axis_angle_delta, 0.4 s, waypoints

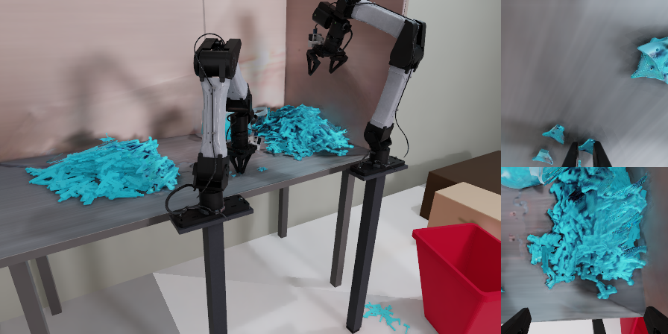R 272 -258 312, 44 -1 -90, -1 -100 0, 95. L 216 111 15, 0 -1 -100, -89 -46 0, 14. Camera -767 620 505, 80 -45 -40, -49 -87 0

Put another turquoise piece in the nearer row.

right position: 0.0 0.0 0.0
left position: 0.0 0.0 0.1; rotation: 0.69 -0.73 0.00 0.2; gripper: 2.6
